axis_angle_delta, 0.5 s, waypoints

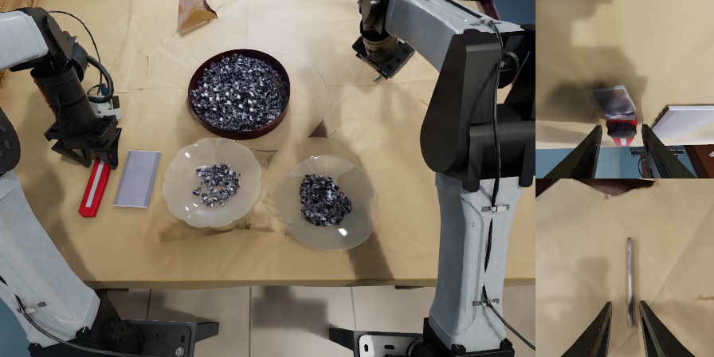R 568 -223 31, 39 -38 -84, -72 -69 -3, 37. L 315 349 17, -35 1 -94, -3 -100 1, 51. Camera 59 1 549, 40 3 -92, 4 -100 -2

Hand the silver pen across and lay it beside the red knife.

right position: -0.9 0.0 -2.0; rotation: -0.13 0.99 0.00 2.0; gripper: 3.7
left position: -0.9 -0.3 2.9; rotation: -0.05 1.00 0.06 0.1; gripper: 5.2
